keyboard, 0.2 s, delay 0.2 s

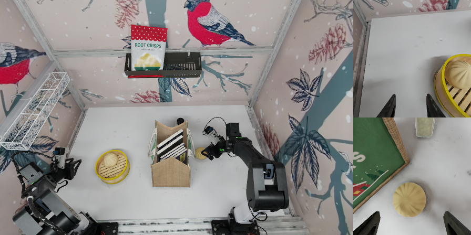R 156 827 480, -54 76 37, 68 13 72, 84. L -501 791 392, 19 51 84, 98 -2 -21, 39. Camera 912, -1 77 64, 100 1 0

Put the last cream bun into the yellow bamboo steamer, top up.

R> a2 f22 k1 e1 l1
